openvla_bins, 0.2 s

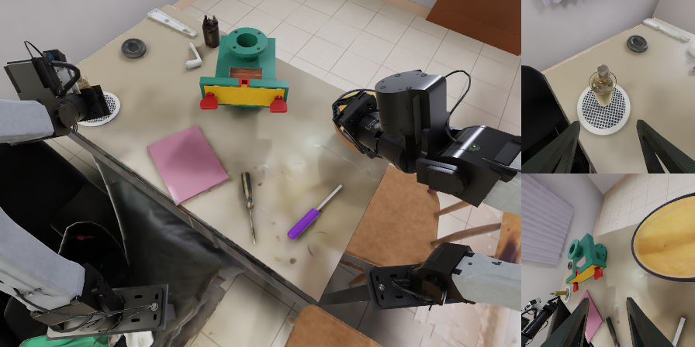R 163 -115 520, -24 -47 85, 69 53 49, 51. L -431 -178 665, -25 -39 89, 96 -24 17, 76. Camera 605, 4 -46 -89

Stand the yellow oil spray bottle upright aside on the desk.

111 130 135 138 119 148 140 128 128 127 129 127 128 209
